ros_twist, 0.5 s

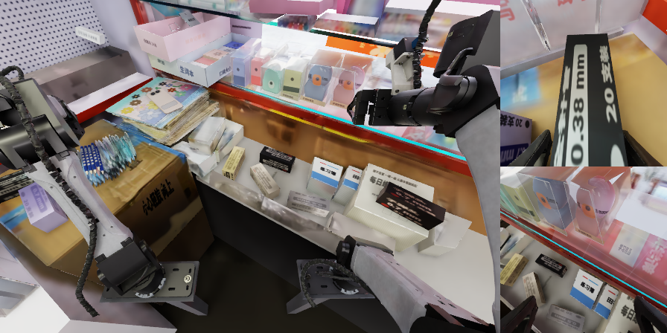R 272 -274 375, 82 0 -57, 0 -100 0, 93. L 259 615 150, -48 65 -59, 82 57 -3, 66. Camera -104 5 624, 65 -2 -76, -2 -100 1

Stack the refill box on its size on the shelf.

right_twist: {linear: {x: 0.000, y: 0.000, z: 0.000}, angular: {x: 0.00, y: 0.00, z: 0.00}}
right_gripper: {position: 0.093}
left_twist: {linear: {x: -0.004, y: -0.004, z: 0.001}, angular: {x: -0.02, y: 0.02, z: -0.01}}
left_gripper: {position: 0.026}
